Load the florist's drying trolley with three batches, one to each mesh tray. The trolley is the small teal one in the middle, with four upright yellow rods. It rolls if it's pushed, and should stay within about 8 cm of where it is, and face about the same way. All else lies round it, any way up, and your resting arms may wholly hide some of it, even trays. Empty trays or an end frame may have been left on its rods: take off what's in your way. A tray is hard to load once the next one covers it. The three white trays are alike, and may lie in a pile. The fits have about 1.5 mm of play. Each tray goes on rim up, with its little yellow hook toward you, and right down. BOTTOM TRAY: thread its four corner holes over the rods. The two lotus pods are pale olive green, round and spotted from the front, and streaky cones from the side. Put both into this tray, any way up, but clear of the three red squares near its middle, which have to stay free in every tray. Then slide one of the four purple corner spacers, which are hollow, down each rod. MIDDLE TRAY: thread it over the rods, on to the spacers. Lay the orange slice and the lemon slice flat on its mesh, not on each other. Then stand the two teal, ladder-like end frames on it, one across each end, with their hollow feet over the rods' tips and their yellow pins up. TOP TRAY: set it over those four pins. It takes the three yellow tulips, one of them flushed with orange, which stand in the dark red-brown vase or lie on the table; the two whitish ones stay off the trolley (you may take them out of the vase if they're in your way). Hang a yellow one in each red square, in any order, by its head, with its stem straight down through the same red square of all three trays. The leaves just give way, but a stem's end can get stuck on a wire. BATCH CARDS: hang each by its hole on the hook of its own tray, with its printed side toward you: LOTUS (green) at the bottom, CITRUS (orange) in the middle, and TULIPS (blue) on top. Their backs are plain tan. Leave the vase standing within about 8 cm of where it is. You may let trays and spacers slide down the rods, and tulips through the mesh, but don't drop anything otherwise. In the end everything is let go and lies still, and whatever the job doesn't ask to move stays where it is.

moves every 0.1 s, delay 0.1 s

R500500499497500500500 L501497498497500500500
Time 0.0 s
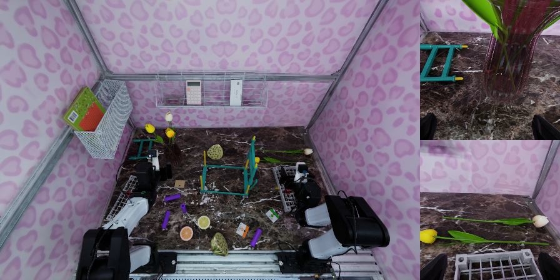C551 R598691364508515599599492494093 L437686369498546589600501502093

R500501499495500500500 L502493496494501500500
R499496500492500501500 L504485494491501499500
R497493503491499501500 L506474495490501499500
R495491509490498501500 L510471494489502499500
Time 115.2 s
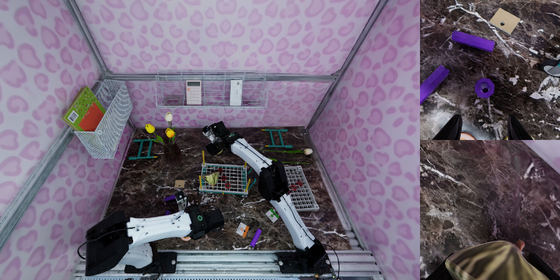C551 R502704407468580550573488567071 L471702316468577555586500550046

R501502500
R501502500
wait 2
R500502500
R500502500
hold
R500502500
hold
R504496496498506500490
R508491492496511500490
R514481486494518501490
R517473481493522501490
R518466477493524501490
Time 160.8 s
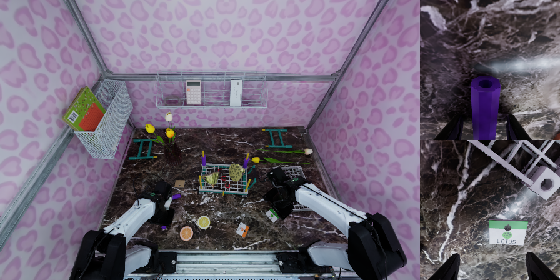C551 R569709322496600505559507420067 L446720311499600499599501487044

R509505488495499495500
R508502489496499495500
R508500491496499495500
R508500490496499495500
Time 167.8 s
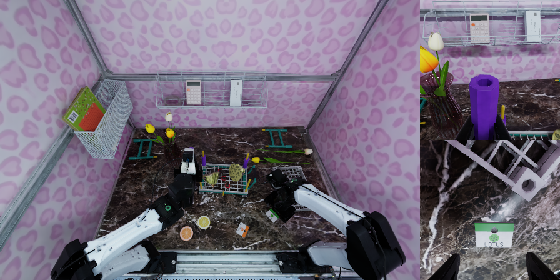C551 R571710319500600500560500420067 L481648354505508600600504495019

L513516483509500492490
L509519486506500494490
L504515490505500495490
L502511493504500496490
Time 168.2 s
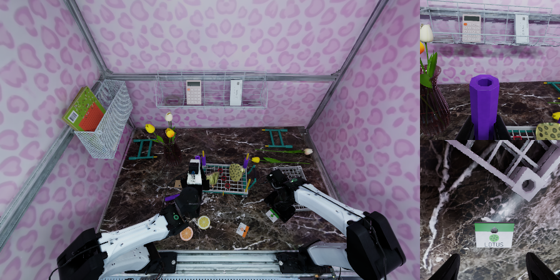C551 R571710319500600500560500420067 L487654348508503600600499492019

L500511495504500497490
L500512496503499498490
L500512497
L500509497502500499490
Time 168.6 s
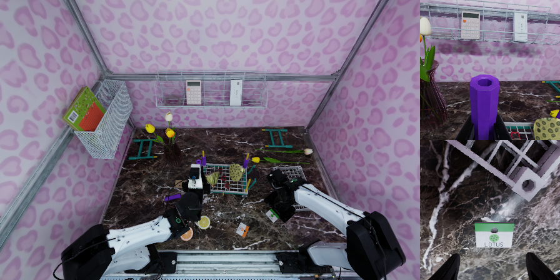C551 R571710319500600500560500420067 L487658347508502600600498492019

L498509498501500500490
L498510498
L499511498500500501490
L499511498
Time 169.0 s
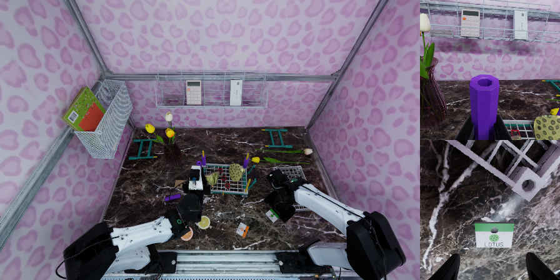C551 R571710319500600500560500420067 L487660347508502600600498492019

L499508498
L499506498
L499505498
L499504498
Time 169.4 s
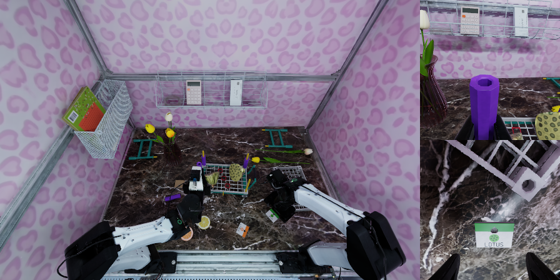C551 R571710319500600500560500420067 L488662347508502600600499492019

L499505498
L498504498
L499503499
hold
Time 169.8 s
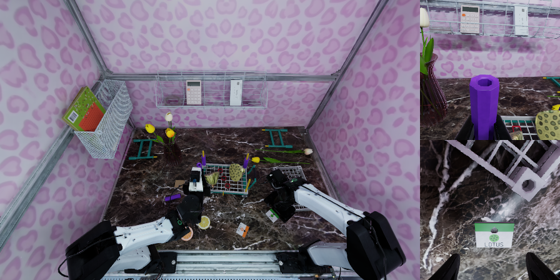C551 R571710319500600500560500420067 L487663346508502600600499492019

hold
hold
hold
hold
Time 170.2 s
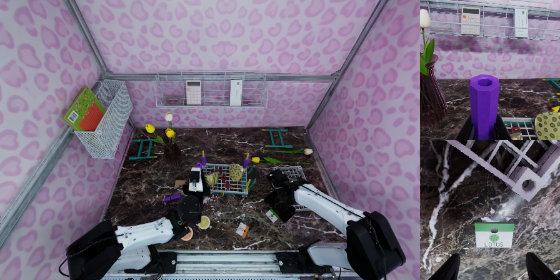C551 R571710319500600500560500420067 L487662346508501600600498492019

hold
L500503500
L500506500499500501490
L500508500
L500509500499500501490
L500505500
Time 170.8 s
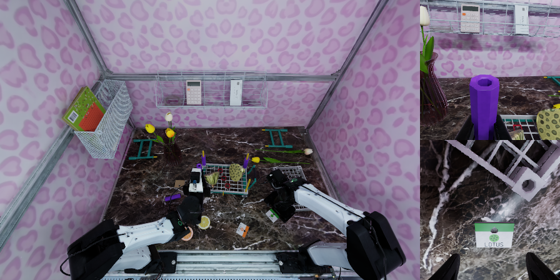C551 R571710319500600500560500420067 L487665346508502600600500492019

L499504500
L500504500
L500507501
L500508501
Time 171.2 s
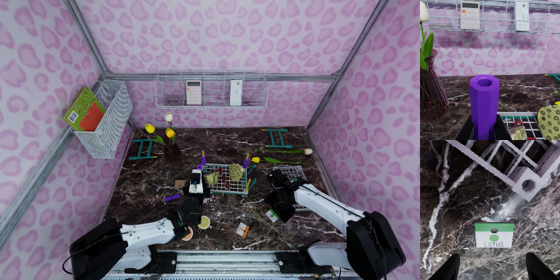C551 R571710319500600500560500420067 L487667346508503600600500492019

L500507501
L500506501
L500504501
L499503501
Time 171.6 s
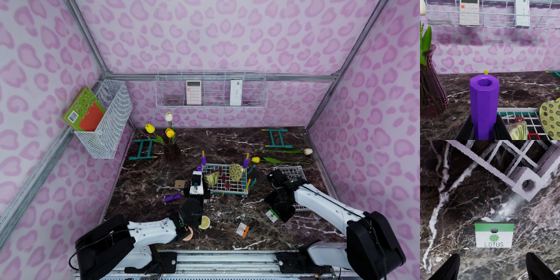C551 R571710319500600500560500420067 L487670346508503600600501492019

L499504501
L499503501
L499503501
L499501500
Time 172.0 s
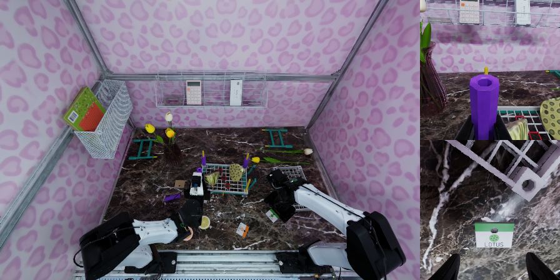C551 R571710319500600500560500420067 L487672346508503600600501492019

hold
hold
hold
hold
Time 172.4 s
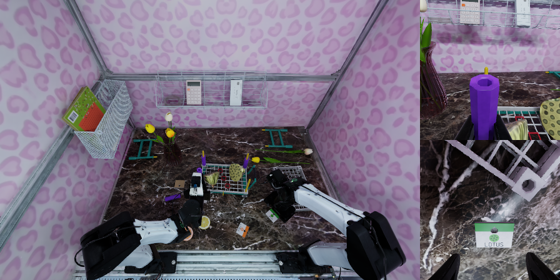C551 R571710319500600500560500420067 L487672346508502600600500492019

R500504502 L500501501500500499516
R499509504502500500500 L500501501500500499516
R500514505 L500501500500500499514
R501520504502501500500
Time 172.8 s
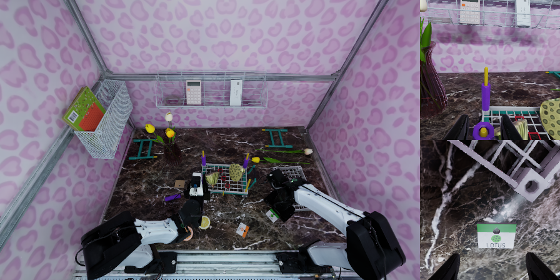C551 R571711319499600502560502420067 L487672346508502600600500492033

R502521501 L498501495499499500500
R502521500500501500500 L496501491499498500500
R502517501 L495503482498497503500
R502515501499500499500 L494503475498497506500
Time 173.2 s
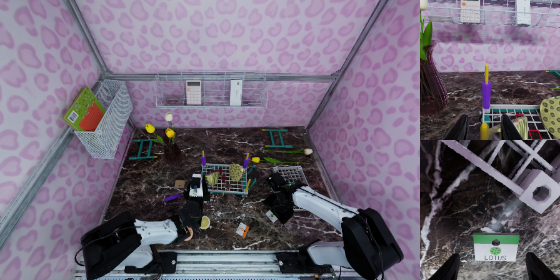C551 R571716319499600502560502420067 L487673345508503600600500492033

R502513499 L498505474497500512507
R503511498 L500506476496502518507
R503509497 L502504484495503523508
R502506498 L504503489495504527505
